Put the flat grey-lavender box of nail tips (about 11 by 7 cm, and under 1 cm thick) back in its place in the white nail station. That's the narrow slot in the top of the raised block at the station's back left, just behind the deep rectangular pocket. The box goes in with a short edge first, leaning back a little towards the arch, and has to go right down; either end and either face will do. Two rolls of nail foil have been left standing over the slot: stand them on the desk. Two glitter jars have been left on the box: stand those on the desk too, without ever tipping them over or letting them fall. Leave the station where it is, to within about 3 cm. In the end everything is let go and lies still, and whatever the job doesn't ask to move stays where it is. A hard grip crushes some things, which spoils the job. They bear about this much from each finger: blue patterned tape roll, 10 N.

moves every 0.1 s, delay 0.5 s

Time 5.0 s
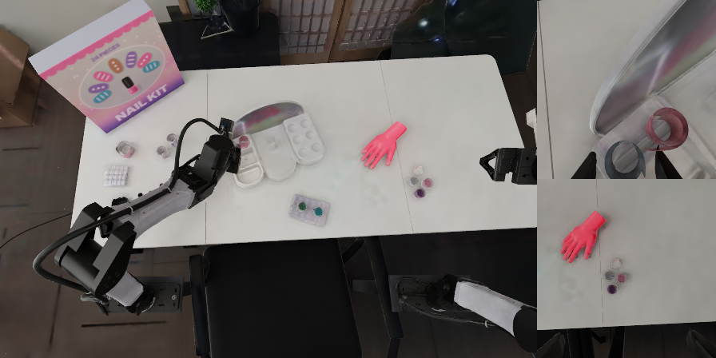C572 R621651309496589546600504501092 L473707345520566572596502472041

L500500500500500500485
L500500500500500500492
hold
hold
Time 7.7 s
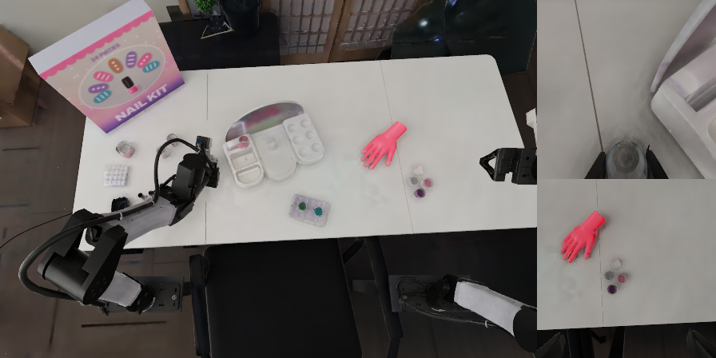C572 R621651309496589546600504501092 L457716337518565574597501476027

L500499500500500500519
L501498500500500500519
L500492498500500500510
L500486497
L499471494
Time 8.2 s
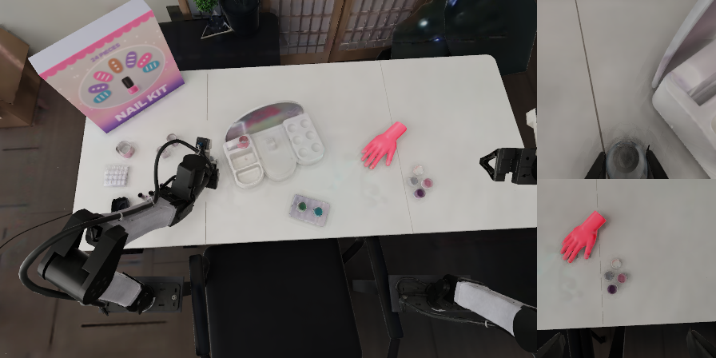C572 R621651309496589546600504501092 L456717336517566573597501476027

L500456494503500498500
L508453499504500498500
L517457504505500497500
L537465509504500497500
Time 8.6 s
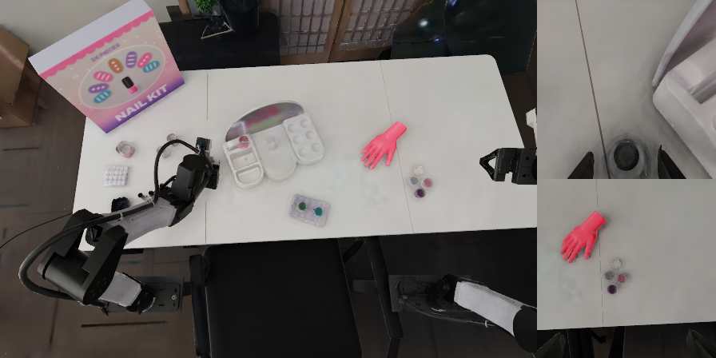C572 R621651309496589546600504501092 L456717336517567572597502476045

L550469511504500498500
L556473516504499498500
L552482516503497499500
L533494518502495499500
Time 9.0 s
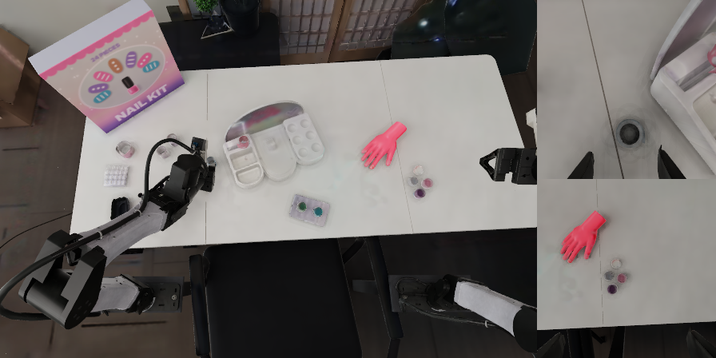C572 R621651309496589546600504501092 L456709332517569571597502475045

L518500520502495499500
L505501516501495499500
L503497512502496499500
L502491511503496498500
